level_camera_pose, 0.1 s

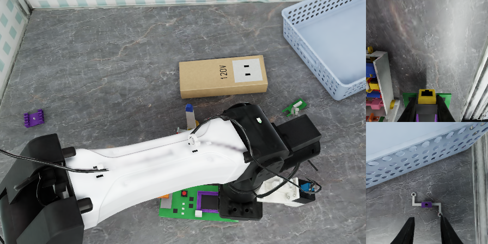R 481 665 400, -2 80 59, 100 0 3, 34. L 40 620 168, -4 100 -2, -7 -2 -100, 26. Camera 713, -8 88 47, 100 9 0
R620666350498580559600500503034 L510655292496600498493498400026

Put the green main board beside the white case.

L513660292500600501494501400016
